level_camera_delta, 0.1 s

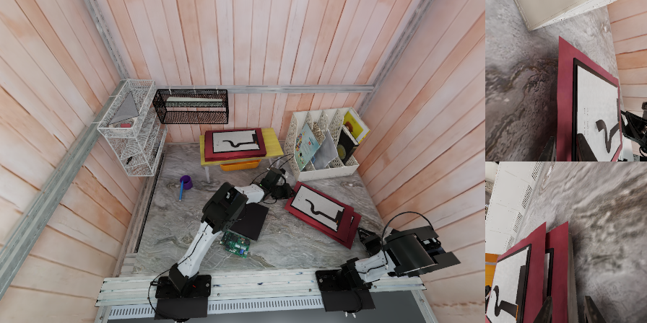R 539 868 303, -9 46 89, 52 78 -35, 27. L 261 853 480, 84 52 13, 53 -80 -28, 18. Camera 896, 1 78 63, 100 -2 0

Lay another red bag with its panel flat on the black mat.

R500500500500500500499 L526494490504501501497
